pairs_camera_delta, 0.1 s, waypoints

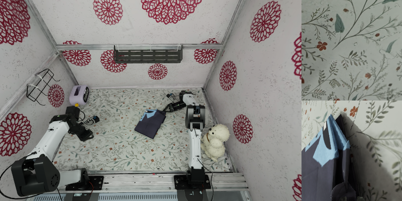R 109 82 1031, -84 37 40, 46 8 89, 12. L -377 216 811, 18 50 85, 72 52 -45, 41. Camera 875, 0 -65 -76

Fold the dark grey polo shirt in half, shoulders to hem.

R: position x=+3 y=-6 z=-3 rotation rx=+2.0 ry=+1.8 rz=-1.8 grip=-12 | L: position x=+0 y=+0 z=+1 rotation rx=-0.1 ry=-0.1 rz=+0.2 grip=+1
